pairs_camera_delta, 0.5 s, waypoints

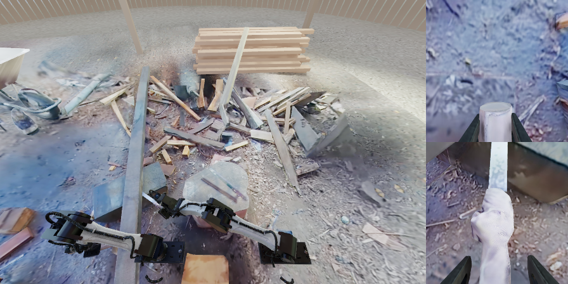R -301 415 1023, -55 34 76, 48 -61 62, 60. L -662 597 911, -39 68 62, -26 -73 63, 30. Camera 1157, -2 -66 -75

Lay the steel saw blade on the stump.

R: position x=-1 y=-1 z=-1 rotation rx=-0.1 ry=-0.4 rz=+0.3 grip=-60 | L: position x=+2 y=+7 z=+8 rotation rx=+0.3 ry=+1.4 rz=-1.3 grip=-30
